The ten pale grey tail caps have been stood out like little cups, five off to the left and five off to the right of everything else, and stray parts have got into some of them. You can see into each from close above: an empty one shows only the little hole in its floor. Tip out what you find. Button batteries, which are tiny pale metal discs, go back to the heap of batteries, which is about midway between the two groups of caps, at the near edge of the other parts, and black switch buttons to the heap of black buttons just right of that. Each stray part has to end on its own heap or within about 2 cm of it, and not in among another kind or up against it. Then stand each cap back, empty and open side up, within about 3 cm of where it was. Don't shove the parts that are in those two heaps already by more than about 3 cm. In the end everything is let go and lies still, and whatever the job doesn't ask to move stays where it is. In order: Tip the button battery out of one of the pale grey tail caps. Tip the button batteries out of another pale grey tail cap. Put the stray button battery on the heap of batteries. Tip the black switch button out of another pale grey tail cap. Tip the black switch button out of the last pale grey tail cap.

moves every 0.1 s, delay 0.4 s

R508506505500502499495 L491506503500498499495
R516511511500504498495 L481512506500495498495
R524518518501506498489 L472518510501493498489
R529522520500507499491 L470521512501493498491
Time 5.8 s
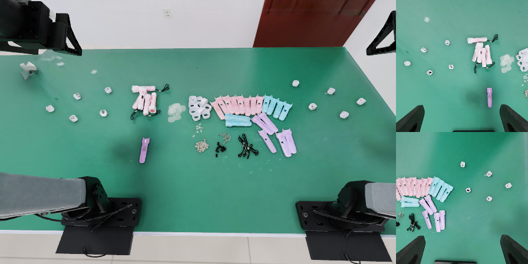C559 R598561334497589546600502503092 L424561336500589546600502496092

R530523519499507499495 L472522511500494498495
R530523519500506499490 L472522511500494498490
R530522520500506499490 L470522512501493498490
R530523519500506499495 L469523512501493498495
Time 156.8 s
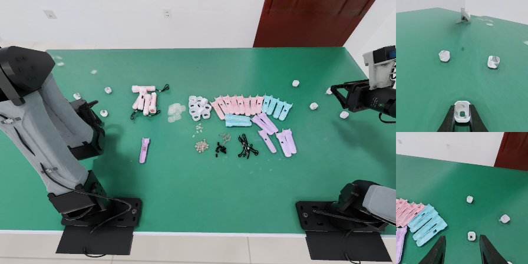C559 R601599348474545586596501528042 L384631347427532560564502577018

L502498504
L502498504
L502487505503501502500
L502477506505501504500
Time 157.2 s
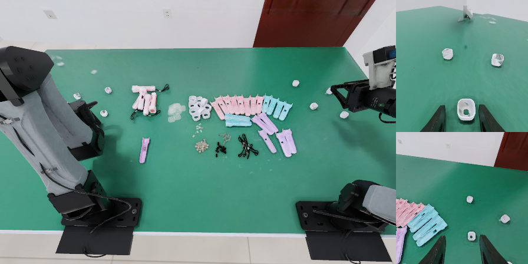C559 R601599348474545586596501528042 L384632346426533559563503577042

L501457508508501507500
L501443508510501509500
L505437501506501505500
L509438493500501499500
L513440489499501493500
L515440491501501490500
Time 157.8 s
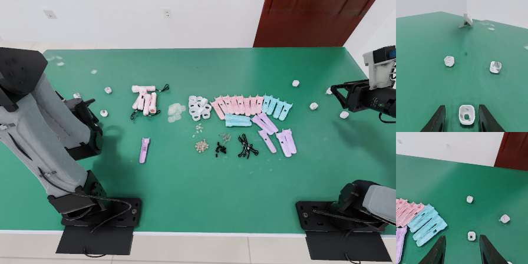C559 R601599348474545586596501528042 L383623346425527560563502578042

L512444500505501490500
L511448506508501490500
L509462512510502493500
L507472515511502496500
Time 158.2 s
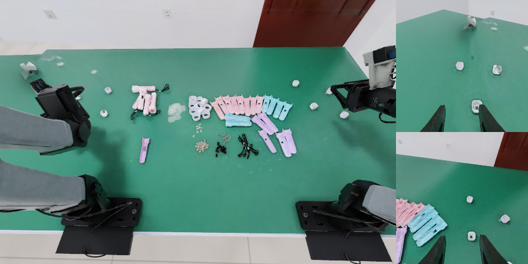C559 R601599348474545586596501528042 L386612337427543553563512577042

L505479515510502498500
L505481514508502498500
L505481514508502498500
L505480514508502499500
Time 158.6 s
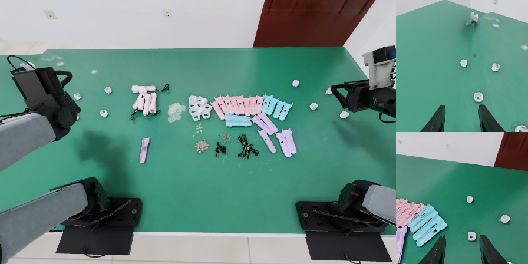C559 R601599348474545586596501528042 L388604335429548552562508578042

L504479515508502499500
L504479515508502499500
L504479515508502499500
L504480514508502499500
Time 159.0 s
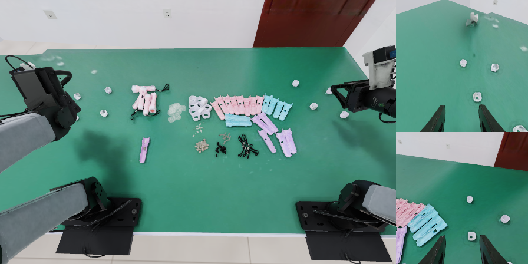C559 R601599348474545586596501528042 L388605334430549552562507578042

L504481514508503499500
L504481514508503499500
L504481514507502499500
L504480514507502500500
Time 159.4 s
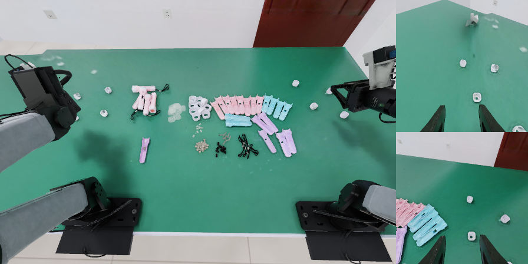C559 R601599348474545586596501528042 L388604335430549552562507578042

L503480513508502500500
L503480514508502500500
L504480514508502500500
L504480513508502500500
L503480513507502500500
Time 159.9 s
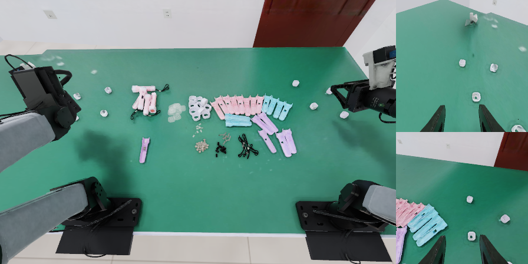C559 R601599348474545586596501528042 L388604335430549552563507578042

L503480514508502500500
L504480514508502500500
L504480513507502500500
L503480513507502500500
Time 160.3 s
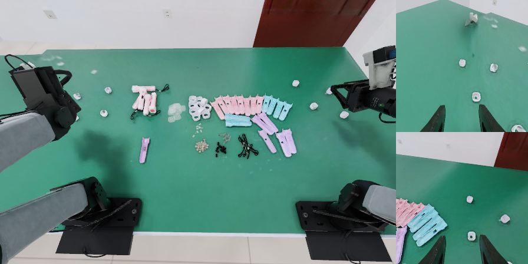C559 R601599348474545586596501528042 L388604335430549552563507578042

L503480514508502500500
L503480514508502500500
L504480514507502500500
L504481513507502500500
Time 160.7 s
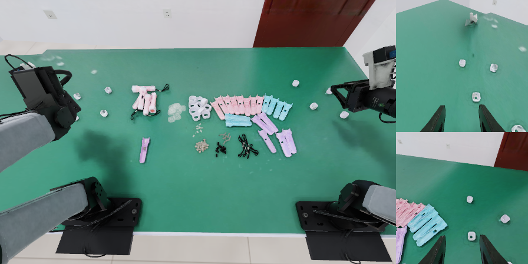C559 R601599348474545586596501528042 L388604335430549552563507578042

L503480514508502500500
L503480514508502500500
L504480513507502500500
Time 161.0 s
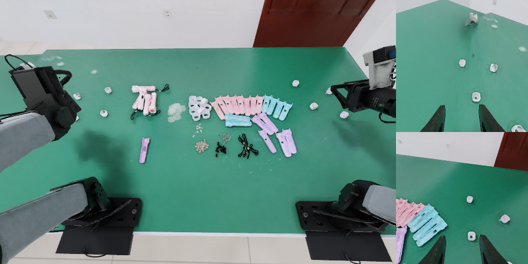C559 R601599348474545586596501528042 L388604335430549552563507578042

L504481513507502500500
L504480514508502500500
L503480514508502500500
L503480513507502500500
L503480513507502500500
done
